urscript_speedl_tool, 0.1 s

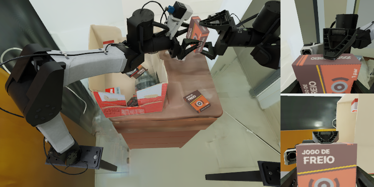R 174 353 400, -100 2 9, 1 100 -3, 91. L 160 352 404, 97 2 22, 22 -1 -97, 75. Camera 649, -3 87 48, 100 4 0

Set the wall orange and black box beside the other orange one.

speedl(in_tool([0.000, 0.000, 0.000, 0.00, 0.00, 0.00]), a=5) # right
rq_move(0) # right
speedl(in_tool([0.000, 0.000, 0.000, 0.00, 0.00, 0.00]), a=5) # left
rq_move(101) # left
